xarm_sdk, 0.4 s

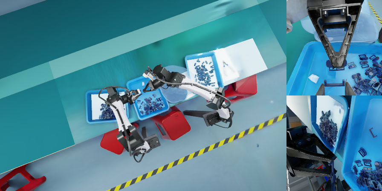R 385 173 160, -8 84 -54, 3 -54 -84, 5. L 386 214 145, 8 -90 -42, -100 -8 -2, 24. Camera 278 230 971, 10 -4 -99, -36 -93 0
right.set_servo_cartesian([385.5, 173.0, 159.9, -122.4, 1.1, 4.7])
right.set_gripper_position(50)
left.set_servo_cartesian([386.2, 214.4, 145.4, -177.7, -65.2, -87.3])
left.set_gripper_position(224)

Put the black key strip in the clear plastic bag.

right.set_servo_cartesian([385.3, 173.1, 160.0, -122.4, 1.1, 4.7])
right.set_gripper_position(0)
left.set_servo_cartesian([382.3, 214.1, 136.6, -181.3, -66.6, -84.0])
left.set_gripper_position(88)
